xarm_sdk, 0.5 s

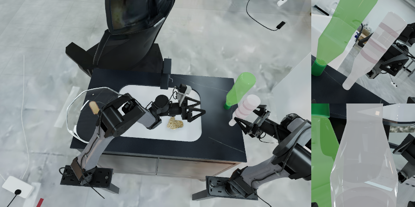R 297 -351 131, 64 74 -23, -76 65 0, 91. L 311 -162 130, 13 -99 8, -82 -6 57, 91. Camera -101 25 864, 49 2 -87, 7 -100 2
right.set_servo_cartesian([297.0, -351.3, 131.0, -178.8, 76.7, -129.6])
right.set_gripper_position(844)
left.set_servo_cartesian([311.5, -161.6, 130.1, 81.8, -54.5, 14.3])
left.set_gripper_position(842)

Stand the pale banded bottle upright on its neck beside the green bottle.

right.set_servo_cartesian([283.2, -364.6, 135.3, -177.8, 77.0, -132.9])
right.set_gripper_position(850)
left.set_gripper_position(847)
